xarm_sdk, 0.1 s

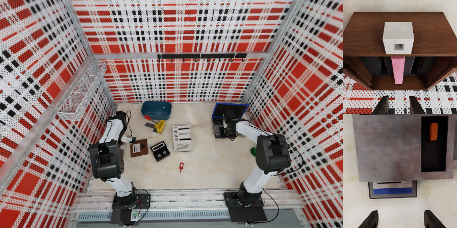R 374 -281 59, 30 -4 -95, -9 -100 1, 53. L 289 443 122, -5 50 -86, -99 -12 -2, 24. Camera -138 87 896, 65 -1 -76, -1 -100 0
right.set_servo_cartesian([374.2, -281.2, 59.1, 179.4, -17.8, -4.9])
right.set_gripper_position(498)
left.set_servo_cartesian([288.9, 443.1, 122.3, -179.0, 30.4, -82.4])
left.set_gripper_position(222)

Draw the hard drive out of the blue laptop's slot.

right.set_servo_cartesian([378.0, -272.5, 67.4, 179.6, -20.0, -4.9])
right.set_gripper_position(850)
left.set_servo_cartesian([289.0, 442.9, 122.5, -178.9, 30.3, -82.4])
left.set_gripper_position(212)
